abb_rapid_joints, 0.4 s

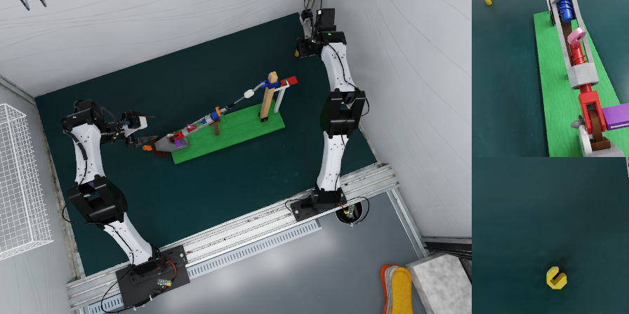R joints -19 137 124 -46 -9 -13, 569 -465 98, 55 -1 -84, -4 -100 -2, 41. L joints 0 129 113 -82 65 110, 418 156 169, -5 -91 -42, -97 14 -19, 63. Camera 9 12 1093, 23 -8 -97, -34 -94 0
T_ROB_R: MoveAbsJ [-18.7,137.0,124.4,-45.9,-9.5,-13.1], vmax, fine, tool0;
T_ROB_R: g_MoveTo 40.9;
T_ROB_L: MoveAbsJ [0.3,128.9,113.1,-82.4,64.7,110.5], vmax, fine, tool0;
T_ROB_L: g_MoveTo 63.2;

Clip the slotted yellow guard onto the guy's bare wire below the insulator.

T_ROB_R: MoveAbsJ [-18.9,138.4,124.4,-46.0,-10.2,-13.4], vmax, fine, tool0;
T_ROB_R: g_MoveTo 40.7;
T_ROB_L: g_MoveTo 63.8;
